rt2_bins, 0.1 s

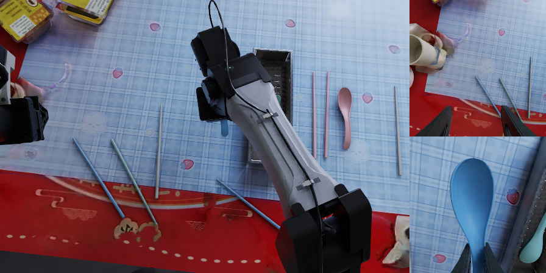R 429 -2 86, 22 5 -97, 25 -97 0, 16. L 320 325 229, 45 8 -89, 18 -98 1, 58. Camera 153 -3 754, 30 4 -95, 11 -99 -1

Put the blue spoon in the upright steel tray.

0 142 109 129 128 127 118 255 128 128 128 128 128 128 93
